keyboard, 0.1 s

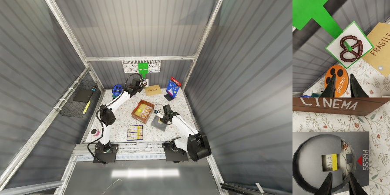R 143 813 385, -22 91 36, 50 -22 84, 28. L -82 621 676, 17 46 87, 74 53 -42, 23. Camera 901, -2 78 63, 100 2 0

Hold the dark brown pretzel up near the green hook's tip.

L> d1 f2 w2 x1
